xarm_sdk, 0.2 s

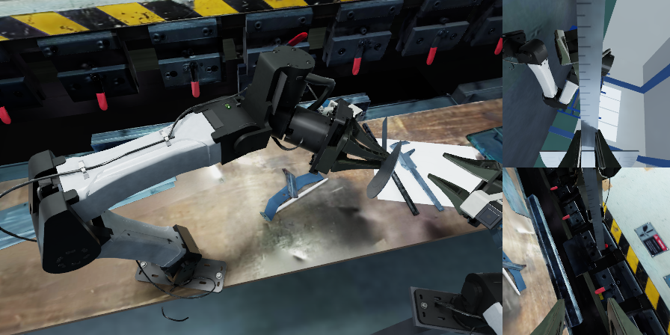R 154 -156 291, 53 85 1, 42 -27 87, 41. L 107 -27 355, -23 -96 -15, 24 -21 95, 14. Camera -187 123 717, 57 8 -82, 14 -99 0
right.set_servo_cartesian([154.3, -155.6, 291.0, 89.1, -29.9, 148.5])
right.set_gripper_position(376)
left.set_servo_cartesian([107.3, -26.6, 354.8, 99.2, 15.8, -10.7])
left.set_gripper_position(127)

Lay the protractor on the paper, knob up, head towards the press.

right.set_servo_cartesian([136.1, -138.2, 304.3, 84.5, -23.7, 160.1])
right.set_gripper_position(377)
left.set_servo_cartesian([107.8, -29.6, 341.9, 100.3, 17.0, -10.8])
left.set_gripper_position(0)
